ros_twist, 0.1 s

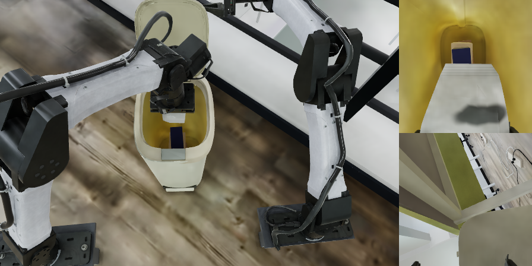R 550 -83 614, 8 99 -11, -40 -7 -91, 60. L 316 -1 456, 24 -5 -97, -9 -100 2, 60. Camera -75 1 1088, 44 -9 -89, -10 -99 5

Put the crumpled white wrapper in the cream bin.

right_twist: {linear: {x: 0.000, y: 0.000, z: 0.000}, angular: {x: 0.00, y: 0.00, z: 0.00}}
right_gripper: {position: 0.060}
left_twist: {linear: {x: 0.010, y: -0.011, z: -0.145}, angular: {x: 0.21, y: 0.18, z: 0.05}}
left_gripper: {position: 0.045}
